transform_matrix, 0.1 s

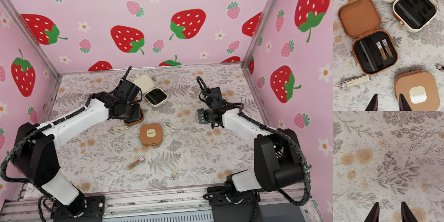R 331 -243 92, 52 5 -85, 9 -100 0, 29. L 342 85 139, 45 -10 -89, -14 -99 4, 27. Camera -136 -45 849, 56 -2 -83, -7 -100 -2
right matrix: 0.848 0.093 0.522 0.331 0.080 -0.996 0.048 -0.243 0.525 0.001 -0.851 0.092; gripper: 0.029
left matrix: 0.879 -0.144 0.454 0.342 -0.112 -0.989 -0.098 0.085 0.463 0.035 -0.886 0.139; gripper: 0.027

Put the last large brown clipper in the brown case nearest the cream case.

right matrix: 0.848 0.094 0.522 0.331 0.081 -0.996 0.048 -0.244 0.524 0.001 -0.852 0.092; gripper: 0.030
left matrix: 0.763 -0.569 0.307 0.257 -0.525 -0.822 -0.220 0.079 0.378 0.007 -0.926 0.123; gripper: 0.033
